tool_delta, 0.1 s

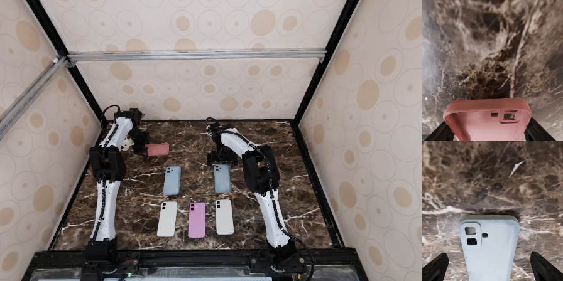R 50 842 532, 1 100 -3, 100 -1 3, 94. L -341 850 642, 15 99 2, -10 -1 99, 74. Camera 885, 0 77 64, 100 0 0

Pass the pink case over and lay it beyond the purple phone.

R490495451518507503501 L483481468493492513488
